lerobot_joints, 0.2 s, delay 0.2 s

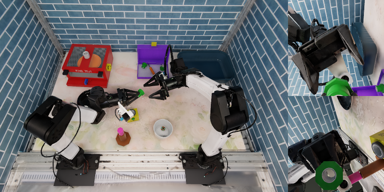R joints 19 102 72 -37 -71 42, 299 -41 183, -18 94 -29, -27 -33 -90, 75. L joints -27 96 28 69 48 96, 279 18 178, 25 -97 0, 12 3 -99, 25. Camera -118 -8 833, 51 -1 -86, -1 -100 1
{"right_j1.pos": 18.6, "right_j2.pos": 102.2, "right_j3.pos": 71.7, "right_j4.pos": -36.9, "right_j5.pos": -71.5, "right_j6.pos": 42.1, "right_grip.pos": 81, "left_j1.pos": -26.7, "left_j2.pos": 95.7, "left_j3.pos": 28.2, "left_j4.pos": 68.9, "left_j5.pos": 48.2, "left_j6.pos": 96.0, "left_grip.pos": 27}

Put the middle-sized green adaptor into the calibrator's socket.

{"right_j1.pos": 21.6, "right_j2.pos": 100.7, "right_j3.pos": 69.2, "right_j4.pos": -25.2, "right_j5.pos": -68.9, "right_j6.pos": 51.6, "right_grip.pos": 81, "left_j1.pos": -26.6, "left_j2.pos": 95.4, "left_j3.pos": 28.2, "left_j4.pos": 68.8, "left_j5.pos": 48.0, "left_j6.pos": 95.7, "left_grip.pos": 0}
